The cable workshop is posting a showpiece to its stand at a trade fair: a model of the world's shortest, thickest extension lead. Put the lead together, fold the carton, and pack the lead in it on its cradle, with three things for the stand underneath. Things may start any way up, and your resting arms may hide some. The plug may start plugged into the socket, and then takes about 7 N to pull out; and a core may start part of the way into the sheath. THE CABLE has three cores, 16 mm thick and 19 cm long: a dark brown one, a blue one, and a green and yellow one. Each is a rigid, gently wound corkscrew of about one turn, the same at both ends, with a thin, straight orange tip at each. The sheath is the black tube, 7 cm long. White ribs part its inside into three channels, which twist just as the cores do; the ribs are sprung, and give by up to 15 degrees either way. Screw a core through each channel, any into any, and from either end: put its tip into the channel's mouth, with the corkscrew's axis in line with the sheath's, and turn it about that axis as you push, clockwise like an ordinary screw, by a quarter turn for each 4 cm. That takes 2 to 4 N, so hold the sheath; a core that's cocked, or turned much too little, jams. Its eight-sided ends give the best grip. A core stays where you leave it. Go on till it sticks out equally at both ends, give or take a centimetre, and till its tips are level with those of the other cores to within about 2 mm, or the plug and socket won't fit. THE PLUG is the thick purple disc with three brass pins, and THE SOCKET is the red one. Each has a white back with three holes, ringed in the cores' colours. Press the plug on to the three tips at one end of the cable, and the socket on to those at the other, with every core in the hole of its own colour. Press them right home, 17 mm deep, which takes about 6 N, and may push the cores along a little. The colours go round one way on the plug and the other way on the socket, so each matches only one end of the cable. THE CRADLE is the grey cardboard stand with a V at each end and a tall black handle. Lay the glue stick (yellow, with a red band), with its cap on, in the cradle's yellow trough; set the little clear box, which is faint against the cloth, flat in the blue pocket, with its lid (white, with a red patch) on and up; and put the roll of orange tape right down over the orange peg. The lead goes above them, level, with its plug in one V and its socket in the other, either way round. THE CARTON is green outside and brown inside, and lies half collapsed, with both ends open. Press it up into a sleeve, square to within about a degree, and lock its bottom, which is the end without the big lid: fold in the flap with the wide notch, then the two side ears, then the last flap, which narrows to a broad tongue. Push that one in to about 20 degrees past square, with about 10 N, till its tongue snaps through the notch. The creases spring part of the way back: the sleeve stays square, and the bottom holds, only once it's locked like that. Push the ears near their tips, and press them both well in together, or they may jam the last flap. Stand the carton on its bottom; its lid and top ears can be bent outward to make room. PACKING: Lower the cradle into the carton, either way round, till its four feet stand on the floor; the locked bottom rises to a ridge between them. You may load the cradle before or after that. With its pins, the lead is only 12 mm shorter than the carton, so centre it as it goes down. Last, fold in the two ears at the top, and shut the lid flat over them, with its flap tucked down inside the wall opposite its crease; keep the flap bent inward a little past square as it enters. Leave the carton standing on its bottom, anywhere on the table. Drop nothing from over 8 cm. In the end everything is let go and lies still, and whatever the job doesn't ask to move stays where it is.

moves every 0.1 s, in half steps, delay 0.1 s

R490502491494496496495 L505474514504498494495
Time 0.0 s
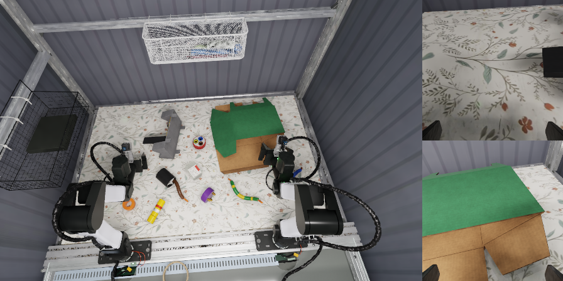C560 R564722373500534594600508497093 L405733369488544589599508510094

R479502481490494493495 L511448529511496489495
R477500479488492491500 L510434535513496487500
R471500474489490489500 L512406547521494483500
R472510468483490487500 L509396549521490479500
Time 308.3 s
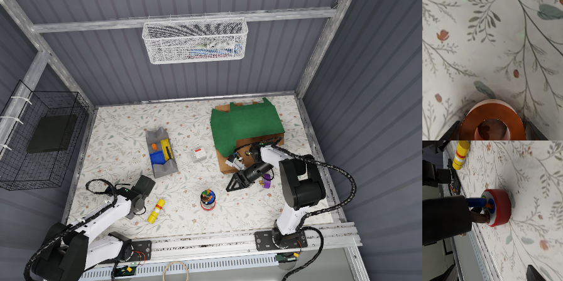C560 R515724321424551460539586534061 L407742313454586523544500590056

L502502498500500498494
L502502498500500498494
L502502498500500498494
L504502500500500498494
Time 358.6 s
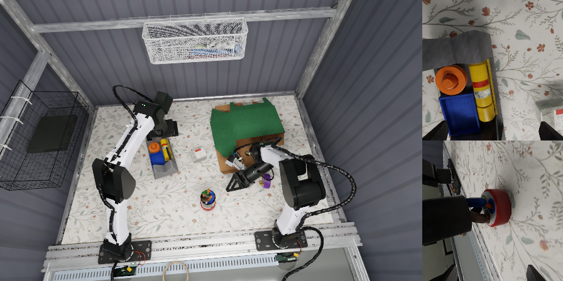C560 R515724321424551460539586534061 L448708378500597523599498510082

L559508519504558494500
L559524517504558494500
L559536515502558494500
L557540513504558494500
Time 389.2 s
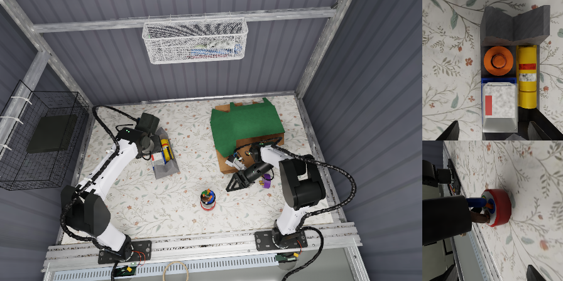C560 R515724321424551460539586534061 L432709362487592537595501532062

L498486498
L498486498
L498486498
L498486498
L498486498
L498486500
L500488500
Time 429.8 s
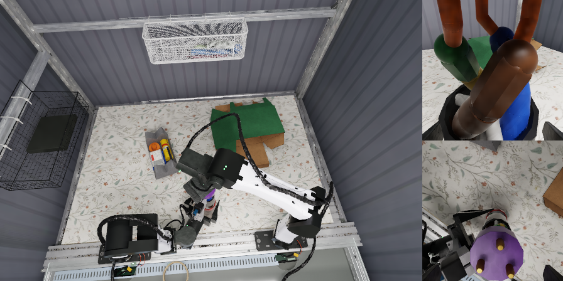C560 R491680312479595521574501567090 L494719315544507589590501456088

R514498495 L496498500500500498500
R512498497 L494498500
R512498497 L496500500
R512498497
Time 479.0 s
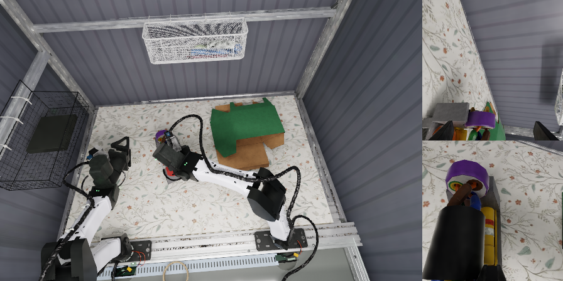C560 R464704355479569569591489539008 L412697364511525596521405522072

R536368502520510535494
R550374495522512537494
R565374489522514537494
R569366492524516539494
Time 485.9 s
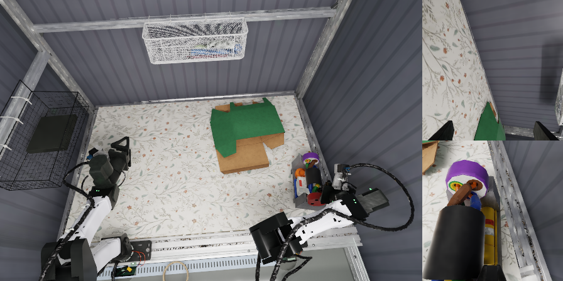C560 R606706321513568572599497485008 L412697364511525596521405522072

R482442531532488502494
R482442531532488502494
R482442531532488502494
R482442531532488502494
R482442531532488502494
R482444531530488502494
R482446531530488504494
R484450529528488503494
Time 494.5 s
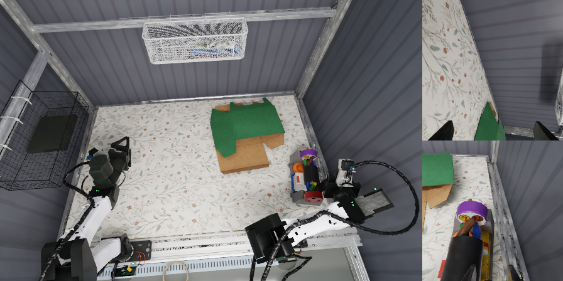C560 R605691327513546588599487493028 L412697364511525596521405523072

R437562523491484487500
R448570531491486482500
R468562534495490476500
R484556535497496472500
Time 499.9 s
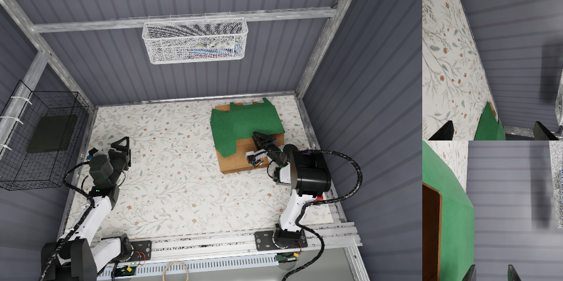C560 R544714383436502577499400502028 L412697364511525596521405523072

R506502502
R518514509494516500500
R523522511492522500500
R525522515490524499500
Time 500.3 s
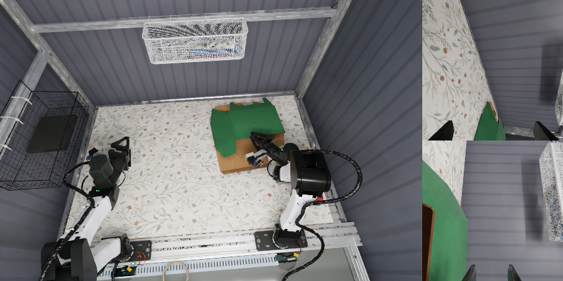C560 R541711382429499570500400498028 L412697364511525596521405523072

R527524515490526499500
R529524518490526499500
R529526518490526499500
R529526518490526499500
R529526518490526499500
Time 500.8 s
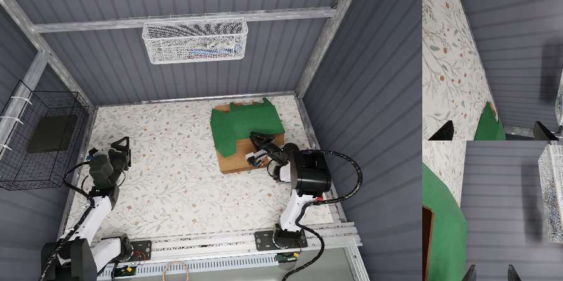C560 R541711382428499570500400497028 L412697364511525596521405523072

R531526518490528499500
R531526518490528499500
R531526520490528499500
R529526520490528499500
R529526518490528499500
R531526520490528499500
R531526520490528499500
R531526520490528499500
R531526520490528499500
R531526520490528499500
R529526518490526499500
R527524515490526499500
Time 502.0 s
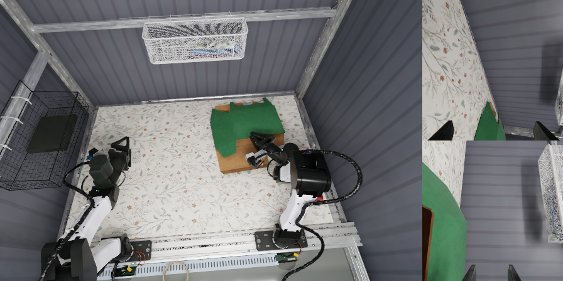C560 R541711382429499571500400498028 L412697364511525596521405523072

R525524513490522499500
R523520513492520500500
R523518513494520500500
R521518513494520500500
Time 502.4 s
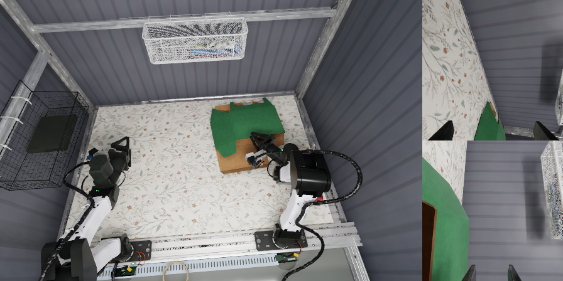C560 R542711382430499572500400499028 L412697364511525596521405523072

R529542518488528499500
R547584520480540497500
R555606521476546495500
R547594516478540495500
R537556514488532495500
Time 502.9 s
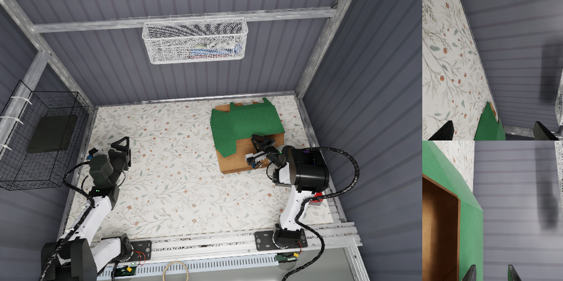C560 R545722383438507578500400509028 L412697364511525596521405523072

R531522514498526494500
R525518511498522496500
R524520509496520496500
R522522507496518496500
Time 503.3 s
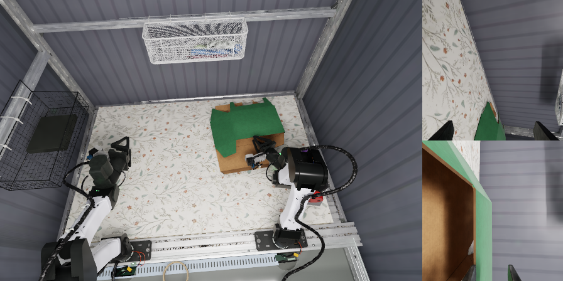C560 R547722384441507580499400508028 L412697364511525596521405523072

R520522507496518496500
R520522507496516498500
R520522507496516498500
R520522505496516498500
R520524507494516498500
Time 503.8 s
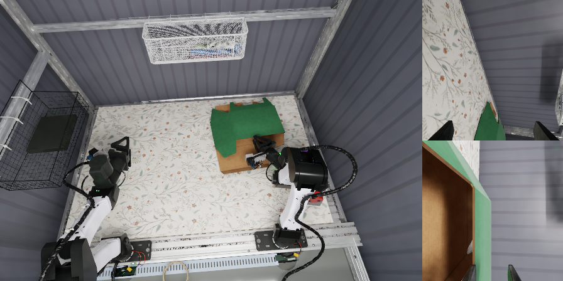C560 R547722384441507581499400507028 L412697364511525596521405523072

R520524507494518498500
R520524507494518498500
R520526507494518498500
R520524505494516498500
R520524505494516498500
R520524505494516498500
R520524505494516498500
R520526505494516498500
R518522507494516498500
R516520507496514498500
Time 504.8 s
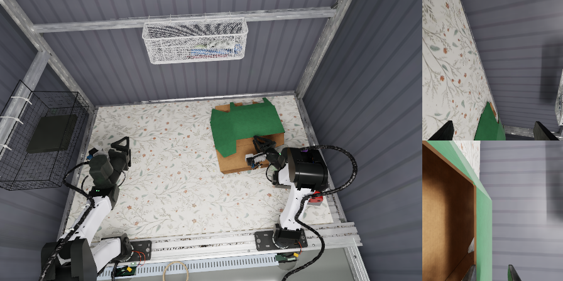C560 R547723384442507581499400508028 L412697364511525596521405523072

R516518507496514498500
R516518505496512498500
R514518505496512498500
R514518505496512498500
R514518505496512498500
R514518505496512498500
R514518505496512498500
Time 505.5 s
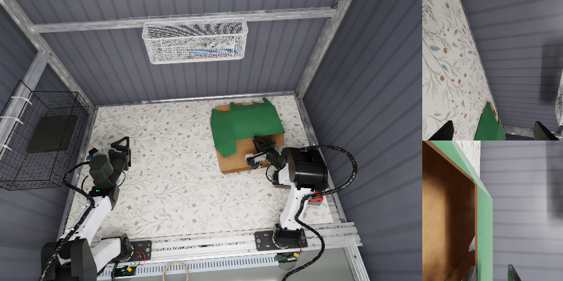C560 R548723384443508582499400508028 L412697364511525596521405523072

R512516505496512498500
R510510505498508498500
R506502502
hold
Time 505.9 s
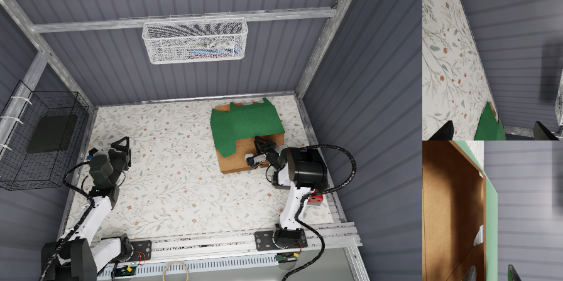C560 R549725384446509584498401510028 L412697364511525596521405523072

hold
hold
R493506516
R486510529
R480512543
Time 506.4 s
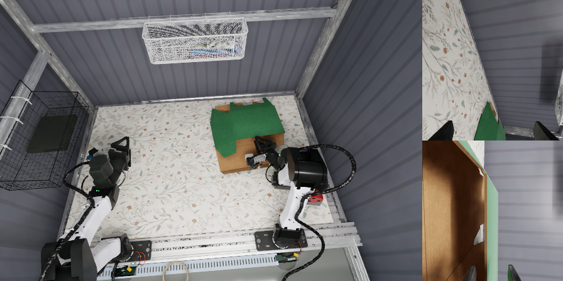C560 R548726385447510584498401511028 L412697364511525596521405523072

R479506549
R486504539500504500500
R488504533
R490506530
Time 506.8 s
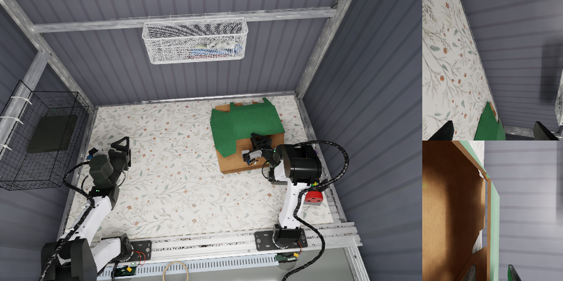C560 R545727390447509584497400509028 L412697364511525596521405523072

R490506530
R493504526
R493504522
R493504522
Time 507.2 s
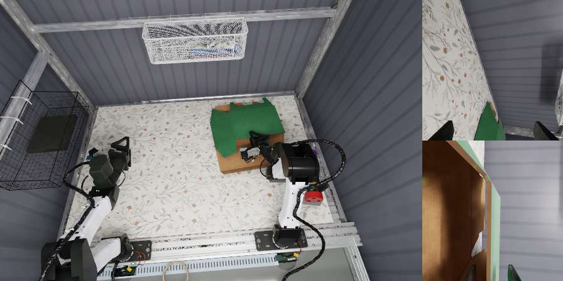C560 R544727393448509585497400509028 L412697364511525596521405523072

R495504518
R495504514
R498500506
R498496500500498502500
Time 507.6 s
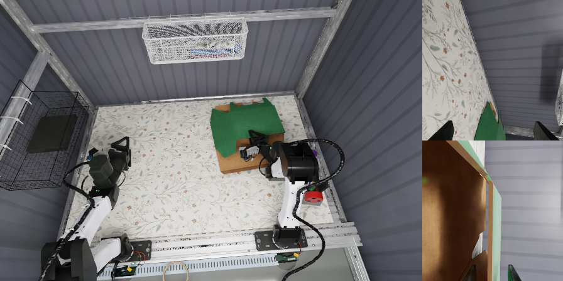C560 R543728394448510585497400510028 L412697364511525596521405523072

R498496500
R498496500
R500496500
R498496500
R498496500
R500496500
R500496500
R500496500
R498496500
R498496500
R500496500
R500496500
R500496500
R498494500500500502472
R498494500500500502472
R500492500500500502490
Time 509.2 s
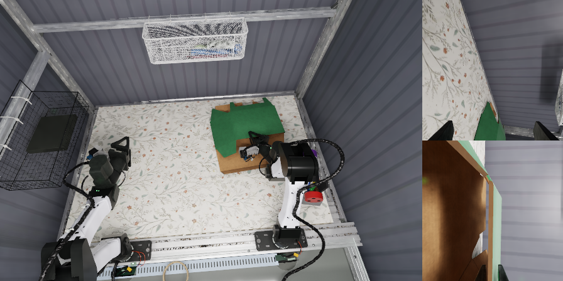C560 R543727395448509585497400509002 L412697364511525596521405523072

R498492500
R498488500
R498484500
R498482500
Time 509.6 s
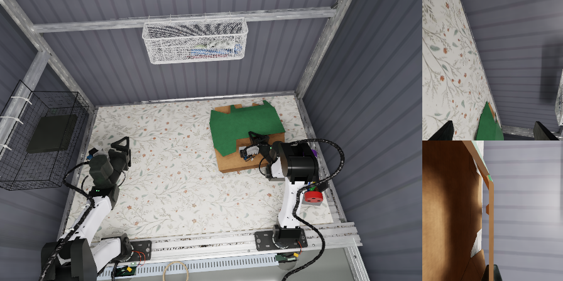C560 R543727395448509585498400509002 L412697364511525596521405523072

R498478500
R498480500
R498480500
R498480500
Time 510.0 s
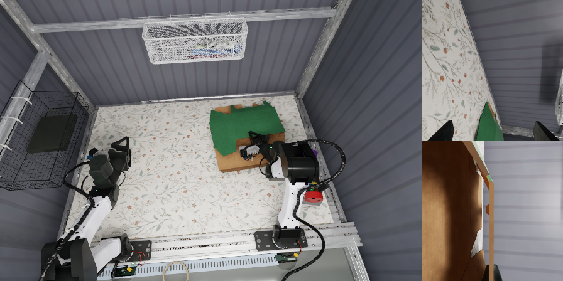C560 R543727395448510585498401510002 L412697364511525596521405523072

R498482500
R498482500
R498482500
R498482500
R498482500
R498482500
R498484500
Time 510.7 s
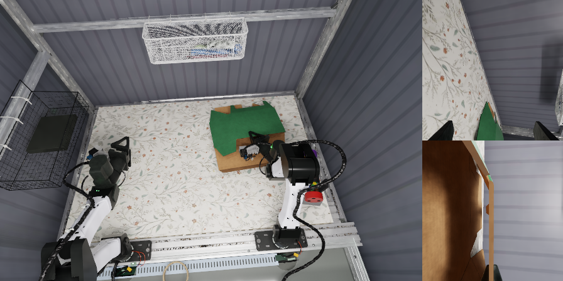C560 R543726394448511585498401512002 L412697364511525596521405523072

R498486500
R498486500
R498486500
R498486500
R498486502
R498486502
R498488502
R498486502
R498486502
R498488502
R486478497506504500499
R476468491508510502499
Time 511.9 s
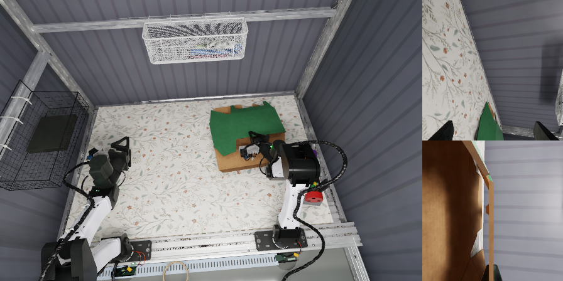C560 R543726394449512585498401512002 L412697364511525596521405523072

R459466486508518502499
R453464488508526504499
R454468492508532504499
R462470496510538507499
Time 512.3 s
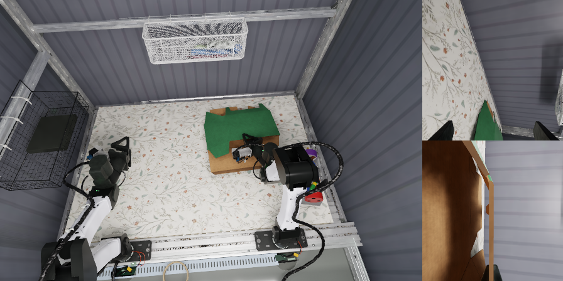C560 R532725389452513587497401514002 L412697364511525596521405523072

R468470498512540507499
R472472499512542507499
R470476502510544507499
R468480508508544506499
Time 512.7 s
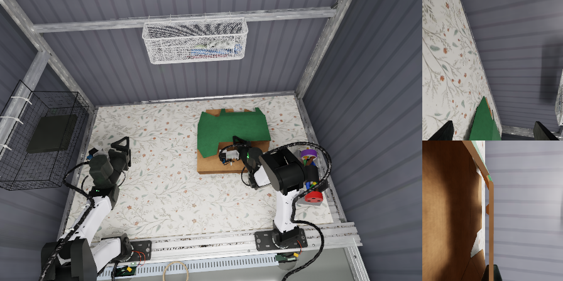C560 R522725386464514592498401514002 L412697364511525596521405523072

R466484508508544506499
R466488508508544506499
R464496504506546504499
R462508500502546504499
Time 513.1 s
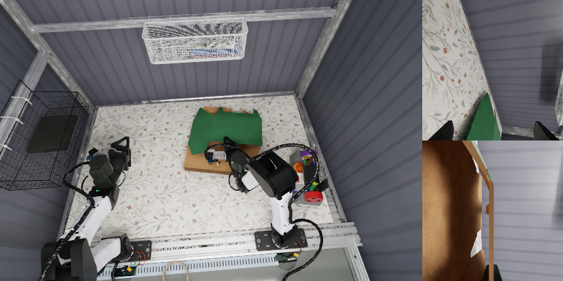C560 R512722384477510597501401511002 L412697364511525596521405523072

R460508498500548504499
R460506498500548504499
R482508501500540504499
R486514499500538502499
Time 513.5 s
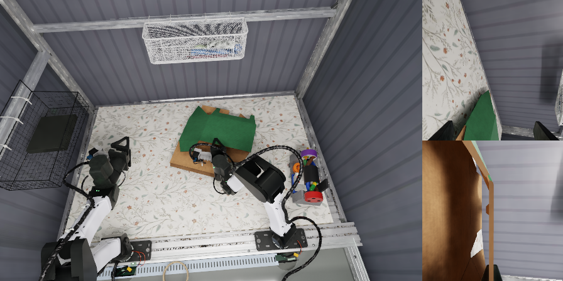C560 R500721382492509599503401510002 L412697364511525596521405523072

R488520499498536500499
R482518499500534500499
R480514497500528502499
R484518497500524502499
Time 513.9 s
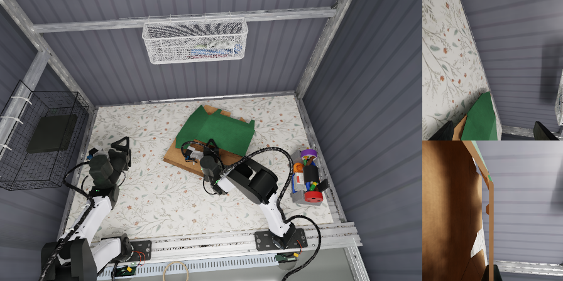C560 R496722380504509599504401509002 L412697364511525596521405523072

R492522500500522500499
R496526502500520500499
R494526500500516500499
R492522500500514500499
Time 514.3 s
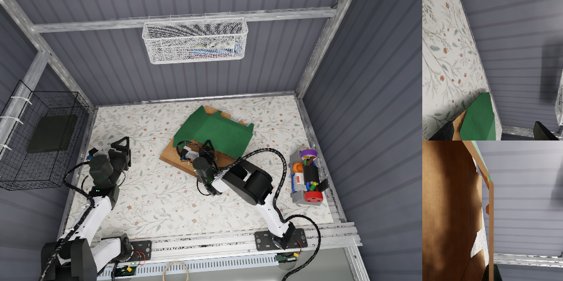C560 R494724380510510599505401509002 L412697364511525596521405523072

R492520502500514502499
R494518502500512502499
R498518502500510500499
R504516502500506500499
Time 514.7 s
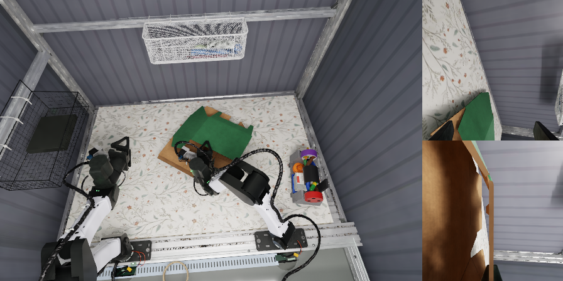C560 R493724379513510599505401509002 L412697364511525596521405523072

R506514502
R506512502
R506514502
R506514502
R506514502
R506514502
R506512502
R506512502
R504510502
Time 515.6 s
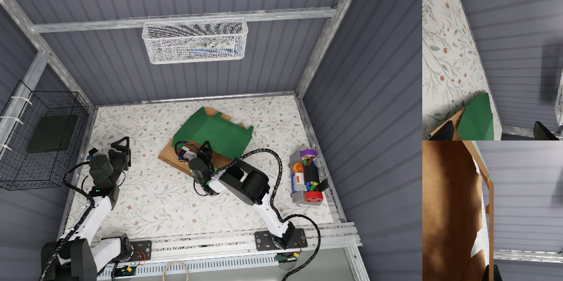C560 R493725379513510599505401510002 L412697364511525596521405523072

R504506502
R504506502
R504506502
R504504502
R504504502
R504504502
R504504502
R504504502
R502504502
hold
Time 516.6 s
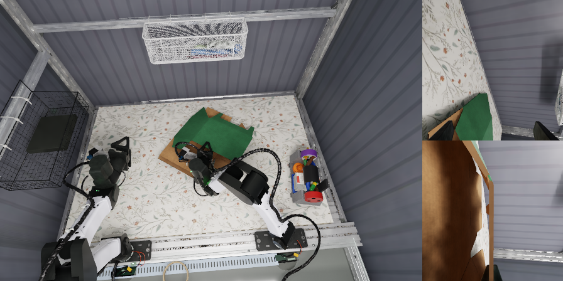C560 R494726379515510598504401510002 L412697364511525596521405523072

R498496502
R498494502
R498494502
R498494504
R498494504
R498504500500500500525 L500500500500500500460
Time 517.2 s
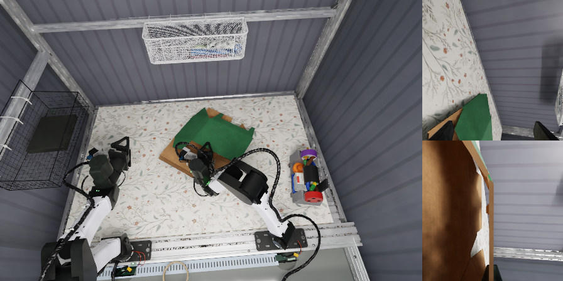C560 R494726379515510598504401510002 L412697364511525596521405523072

R500512498498498498525 L500500500500500500460
R500516498498498498517 L500500500500500500473
R502518498 L500500500500500500493
R499506480498500498500
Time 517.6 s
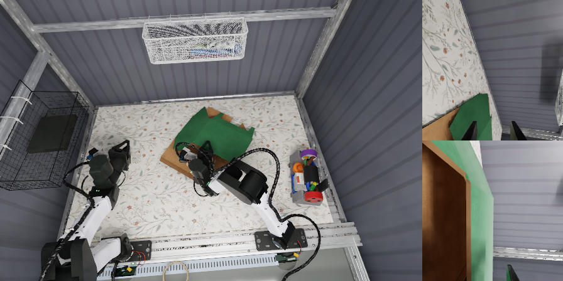C560 R494727379515510598505401510026 L412697364511525596521405523027

R500492464500502500500
R497488440
R494482424
R509446436
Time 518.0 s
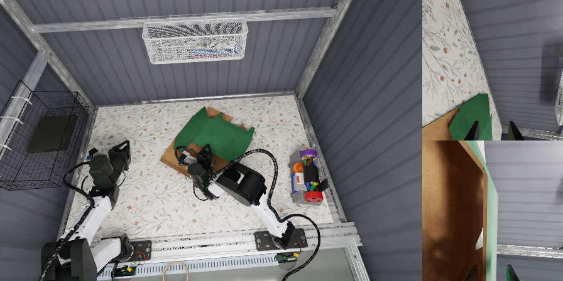C560 R493729372515510598504401510026 L412697364511525596521405523027

R526420455
R533422474
R541424486496500500500
R543436488490496495500
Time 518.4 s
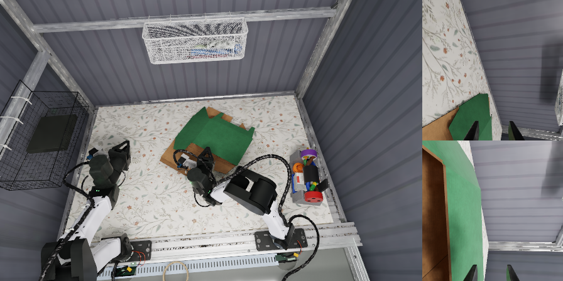C560 R495715366515508599509401507026 L412697364511525596521405523027

R538456492488494491500
R542464496482490501500
R546478498476484507500
R556494499467480512500 L522506501500498498500
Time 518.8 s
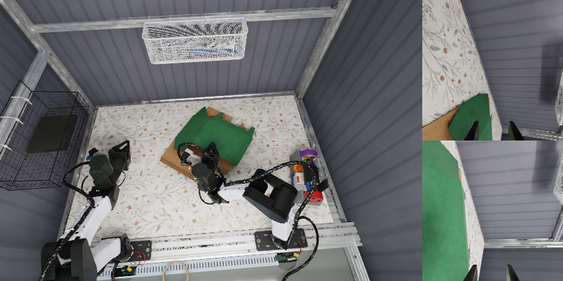C560 R501706366513512598513401510026 L412697364511525596521405523027

R556502501463476520500 L544514502502498496500
R548518499461474524500 L568516504504498494500
R542532494459472522500 L576520502506496492500
R527538489463474516500 L554514501506492492500
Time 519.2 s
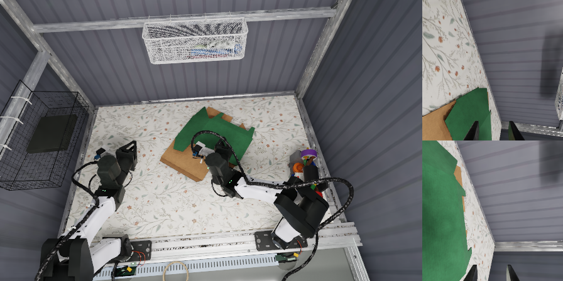C560 R511701368504524597527406522026 L423700364514525596520405522027

R525534487463474516500 L550506503509490490500
R525530487465472520500 L556502503511488491500
R525526485469476518500 L550502503510490493500
R521516485471476521500 L558498505511492491500
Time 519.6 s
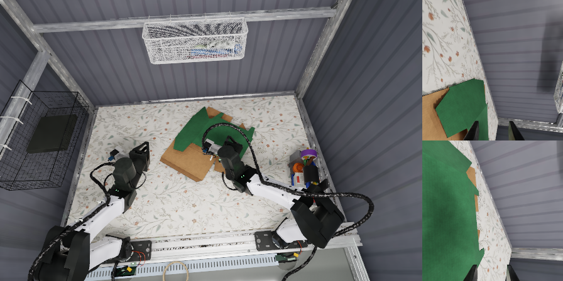C560 R518701370494536593535413535026 L435701364516522596518403519027

R513510485473476521500 L556488509515490489500
R515506489473476521500 L559482513517490487500
R517496491475476523500 L571482512517492487500
R513488491477476523500 L571478514517490485500
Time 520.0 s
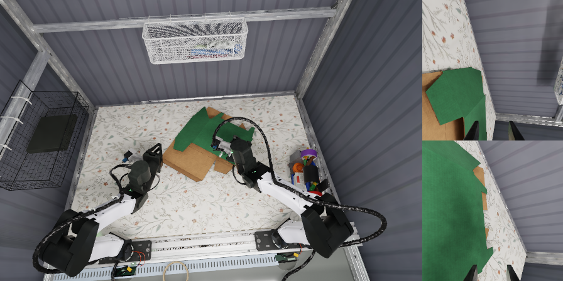C560 R523703370484544588540421547026 L446704364516519597516403517027

R509480490479476525500 L571476512519490485500
R507476490481474527500 L571486512517490485500
R509480488479474527500 L570494510517490485500
R509484486479476525500 L562494509515490485500
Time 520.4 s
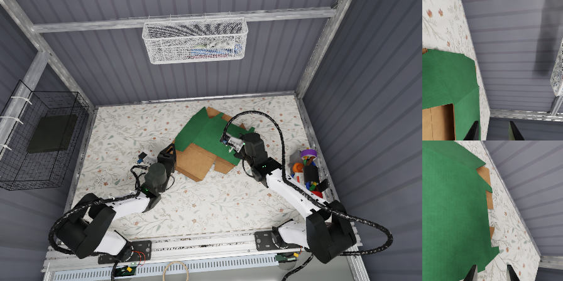C560 R528701372475550583546431555026 L460706365516514598512401512027

R507488484477474525500 L562498509515492485500
R509492484475472525500 L564500509515492485500
R505494484477474523500 L556502507513492487500
R507494482475472525500 L560512505511494487500
